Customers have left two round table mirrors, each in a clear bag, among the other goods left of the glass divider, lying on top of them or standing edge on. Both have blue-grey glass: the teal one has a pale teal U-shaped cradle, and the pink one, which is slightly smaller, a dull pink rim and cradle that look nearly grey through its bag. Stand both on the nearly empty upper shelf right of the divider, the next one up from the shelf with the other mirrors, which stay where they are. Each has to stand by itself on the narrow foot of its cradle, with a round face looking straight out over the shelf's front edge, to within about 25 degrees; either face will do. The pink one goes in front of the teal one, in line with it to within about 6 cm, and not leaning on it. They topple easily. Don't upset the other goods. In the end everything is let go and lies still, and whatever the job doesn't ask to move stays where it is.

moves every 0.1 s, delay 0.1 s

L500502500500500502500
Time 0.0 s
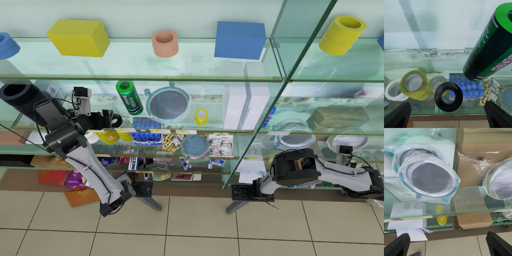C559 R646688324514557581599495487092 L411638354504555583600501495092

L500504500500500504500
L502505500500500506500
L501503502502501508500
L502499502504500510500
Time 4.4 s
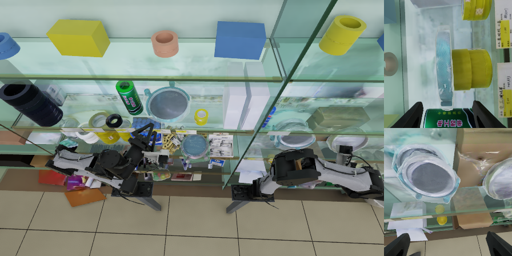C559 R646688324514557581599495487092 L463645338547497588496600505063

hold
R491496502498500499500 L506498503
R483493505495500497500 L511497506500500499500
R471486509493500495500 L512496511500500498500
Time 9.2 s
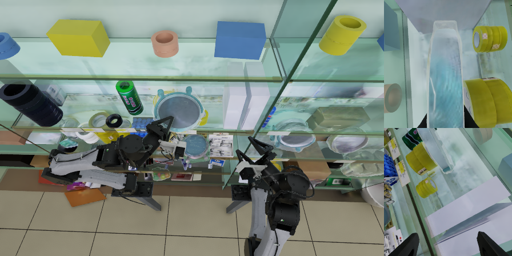C559 R543642320439495579543414528071 L483634340557507582489599500023

R479479504521475490500 L514493479497512501490
R483482517519475491500 L514492478497512501490
R487484513516482493500 L510492484498509500490
R487485516517482493500 L510491483498509500490
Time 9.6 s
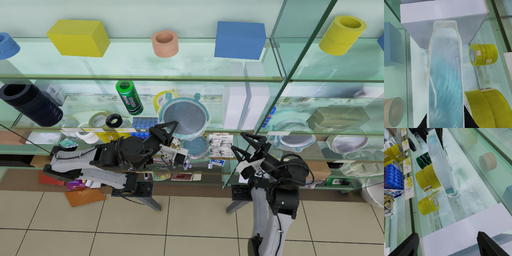C559 R538640324422493562530409528071 L487634335567511574485599499023

R485484513521482493500 L511491482498509500490
R486486519522482494500 L513489478497511500490
R488487522522487497500 L513489478497511500490
R486484512524487498500 L511489480497509500490
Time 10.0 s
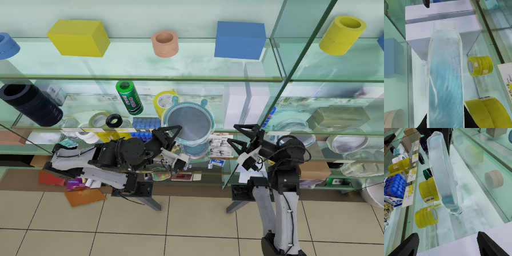C559 R534639331410493544520405525071 L490633329573515567482598498023

R482481502525489500500 L506491487498506500490
R480479499524491502500 L503492492499503499490
R481482501519497502500 L500493496
R483484507514503502500 L500491497499500497490
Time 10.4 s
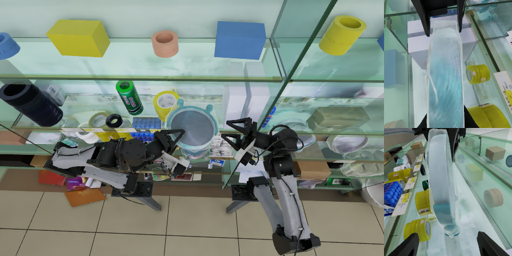C559 R527637332404489526515402514071 L492633326577518562479598498023

R484486511510507502500 L500490497499500496490
R485484513508509502500 L500489497499501496490
R484482515507509502500 L500490498499500496490
R486481514506510503500 L500493500
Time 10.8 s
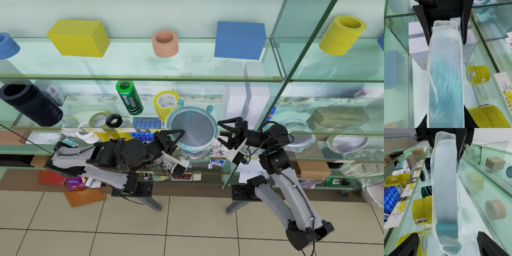C559 R520638332403489521514401510071 L492632325577518561479598498023

R490482513506510503500 L500496500
R493482509506508503500 L500498501
R496480506506506503500 L500498501
R496480503506504503500 L500498501
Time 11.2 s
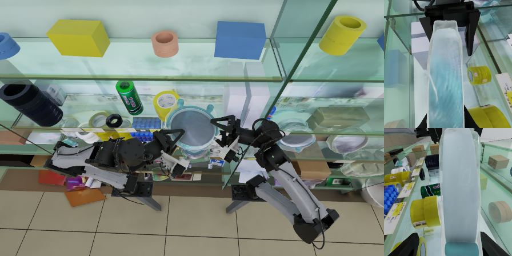C559 R514638335403490523513401510071 L492631325578517561481598497023

R496480502506504503500 L500498501
R496480501506503504500 L500498501
R496480500506503504500 L499498501
R497479501506503504500 L499498501
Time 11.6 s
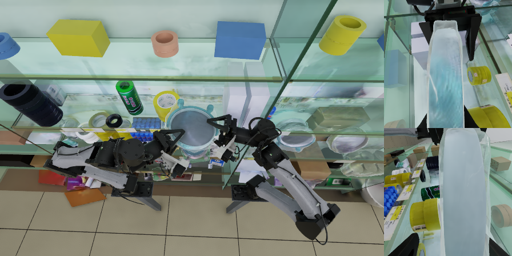C559 R511638335403491521511401510071 L492631325578517561481598497023

R500478501507503504500 L500498501
R503477501507504505500
R505477501506504505500
R505477500506504505500
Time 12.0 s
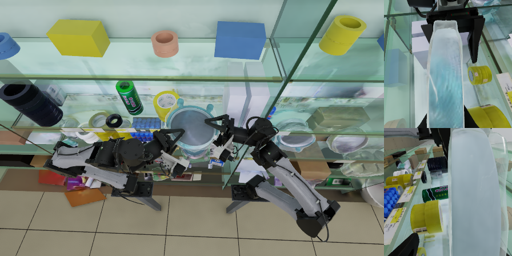C559 R510639335402492520511401510071 L492631325577517561481598497023

R505477500506504505500
R505477500506504505500
R504481500506503505500
R503487500504502504500
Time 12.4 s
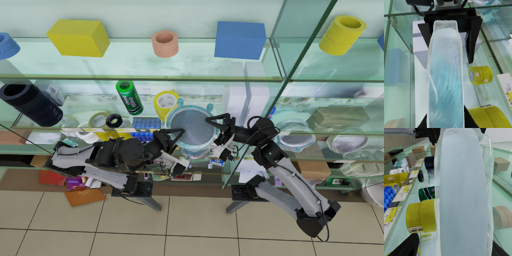C559 R510636335403490522512401508071 L492631325577516561482598497023

R502492500503502503500
R502494499502501502500
R501496499
hold
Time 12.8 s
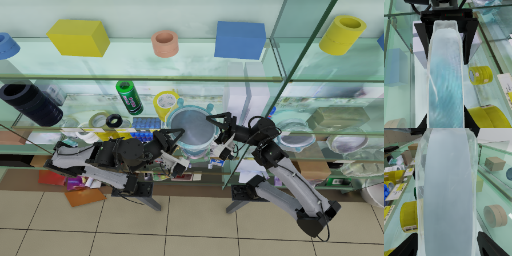C559 R510634335404487524514401505071 L492631325577516561482598497023

hold
hold
hold
hold
R500500500500500500460
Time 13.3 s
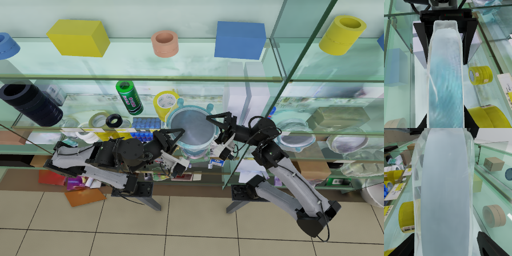C559 R511633335404487524515401505071 L492631325577516561482598497023

R500500500500500500460
R500500500500500500460
R500500500500500500468
R500500500500500500476
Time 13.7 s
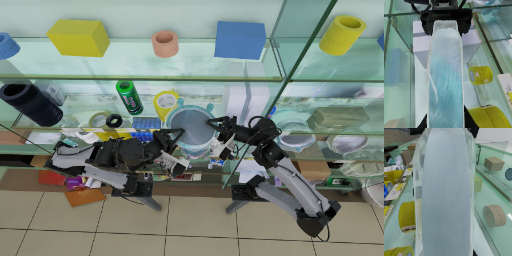C559 R511633335404487524515401505024 L492631325577516561482598497023

R500500500500500500476
R500500500500500500476
L500501500501500501540
L500501500501500501540
L499502500501500501532
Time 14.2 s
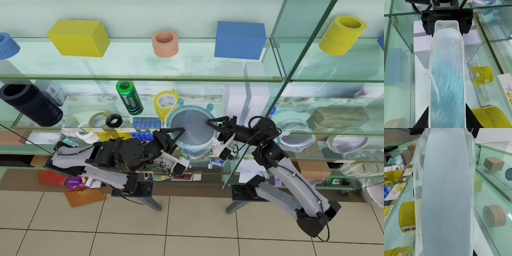C559 R511634335404487524515401505024 L493630325578515561483599497045

L499505499501500503500
L499506499501500504500
L499506499501501504500
L499506499501501504500
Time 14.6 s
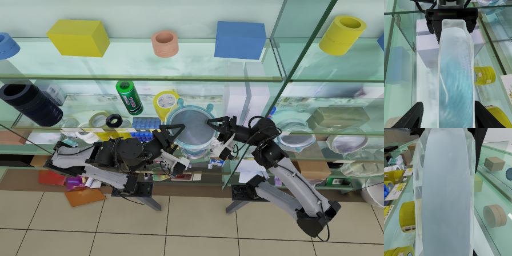C559 R511634335404487524515401505024 L493629325577514562485599497061

R507501494501497500490 L486503497502497503500
R513503488501495499490 L473500495502493503500
R519504482497496500490 L468498488502494502500
R522504475494497501490 L467497488500495501500
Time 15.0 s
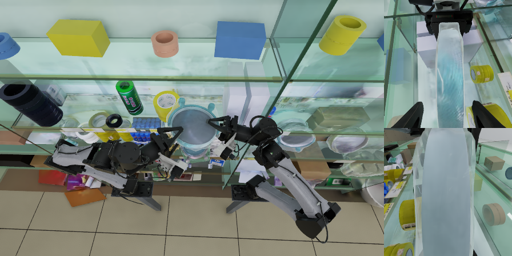C559 R513633336404487525515401504024 L490629322577514562483599499061

R526501470488500503490 L474502491499495500500
R529501472483504504490 L481509495499495501500
R520506483483504502490 L487511500499494501500
R524503487484508504490 L494517502499494501500
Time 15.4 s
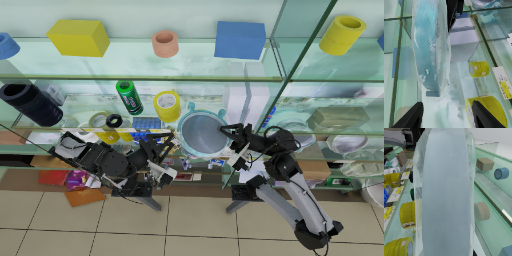C559 R522629324405482525520402506024 L484628317578513562484599499061

R528499492484513505490 L499524502499493502500
R527497494486514505490 L501525501500494502500
R532492488489515506490 L503524500500495502500
R534494486489516507490 L504522501499495501500
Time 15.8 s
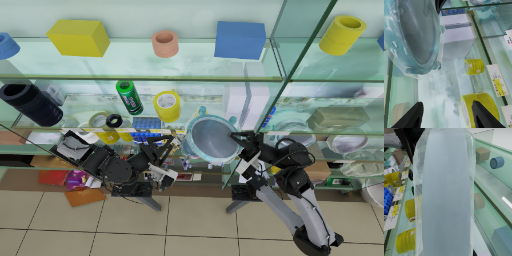C559 R529628319409480536526404513024 L483632317575514565483599499061

R538498482488517507490 L505522502499495500500
R528500486490513506490 L504517502499496499500
R526500483490511507490 L505518502499495498500
R528501484489512508490 L506518503498494497500
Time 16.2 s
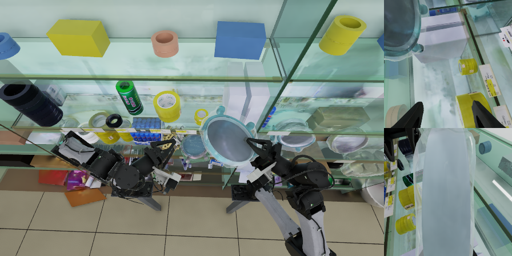C559 R539624313417476550535407513024 L484638316573515567480598500061

R527502488490512507490 L505516503498494497500
R532498487491516510490 L506519504498494497500
R534499490490519511490 L507522505498493497500
R536500491488522513490 L509528506499492497500
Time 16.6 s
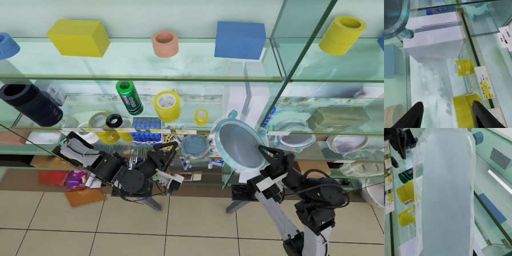C559 R547623307425473560543411514024 L486642316571514569481598499061

R537499491489524514490 L510528506499491497500
R535501493489524515490 L510528506499491496500
R534503495489524515490 L510526506498491496500
R533504497490524515490 L509527507498491496500
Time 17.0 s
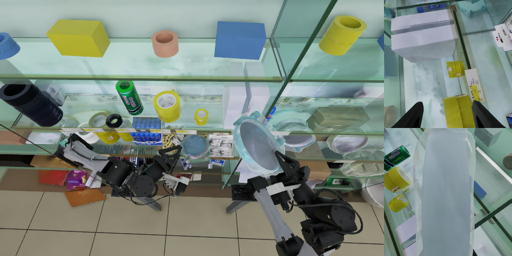C559 R557620303445470578556417508024 L489651317568514572481598499061

R533504497491524515490 L509527508498491496500
R532505500492524516490 L508528508499492496500
R532506502493524516490 L507528508499492496500
R531508506494524516490 L507528508499492496500
